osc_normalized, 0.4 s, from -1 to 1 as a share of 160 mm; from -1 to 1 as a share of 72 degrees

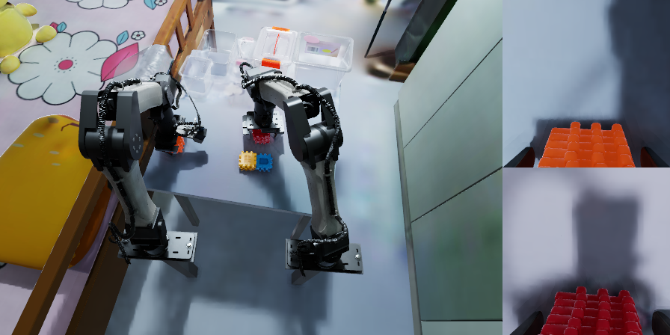R 380 -43 13, 0 0 -100, 10 -99 0, 82. L 327 241 15, -1 0 -100, -100 2 1, 82. Camera -167 -38 828, 46 3 -89, 6 -100 0

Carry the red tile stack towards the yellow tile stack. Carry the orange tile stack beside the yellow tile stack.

[0.002, -0.005, -0.006, -0.006, -0.001, -0.004, -0.70, 0.000, 0.000, 0.000, -0.001, 0.000, -0.005, -0.70]
